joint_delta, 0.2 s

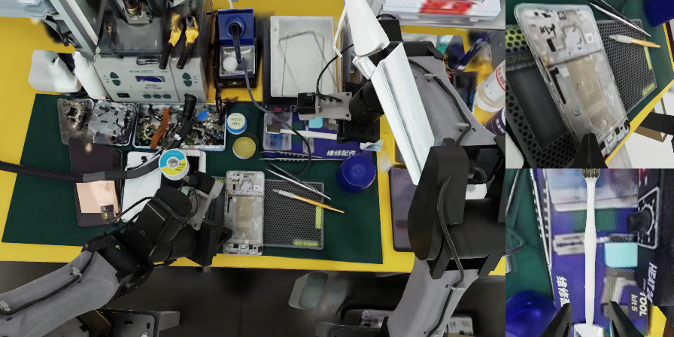R joints 6 121 92 -60 -12 -83, 392 -164 45, -3 22 -98, 100 -1 -4, 38. L joints -37 74 15 9 22 -31, 183 42 25, 25 -65 -72, -32 -76 57, 0. Camera 69 -16 815, 29 2 -96, 7 -100 0

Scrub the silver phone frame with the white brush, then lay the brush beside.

R496516481529500499501 L497503500494488496500
